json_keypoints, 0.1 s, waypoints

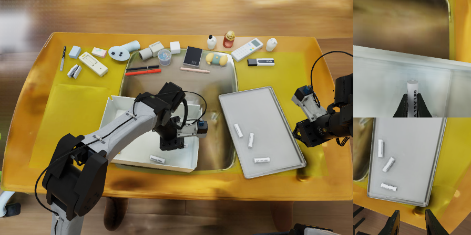R 288 -346 165, 28 10 -95, 33 -94 -1, 36. L 314 -9 44, -14 -38 -92, -99 3 14, 13. Camera 36 21 818, 44 -3 -90, -6 -100 0
{"right": {"points": [254.2, -358.1, 279.3, 278.3, -319.4, 164.8, 296.7, -371.9, 164.5]}, "left": {"points": [331.5, 36.8, 154.0, 298.0, -7.9, 46.5, 330.8, -9.1, 41.8]}}

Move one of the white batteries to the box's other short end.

{"right": {"points": [254.0, -358.2, 279.5, 278.1, -319.4, 165.1, 296.5, -372.1, 164.7]}, "left": {"points": [322.8, 32.2, 146.3, 291.4, -13.5, 39.4, 311.0, -16.5, 36.8]}}
